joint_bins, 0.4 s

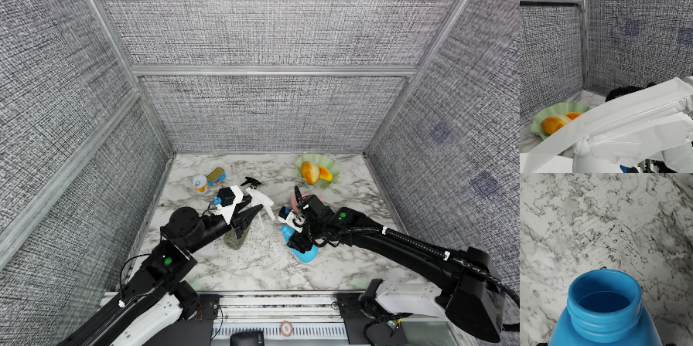R joints 45 78 54 -42 -12 -8, 199 -60 118, 15 42 -90, 83 -54 -11, 65. L joints -38 42 39 4 18 0, 206 75 353, 55 -84 1, -84 -55 0, 30. Camera -55 65 796, 64 0 -77, -1 -100 0

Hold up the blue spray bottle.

126 114 95 197 95 122 65 128 128 128 128 128 128 1
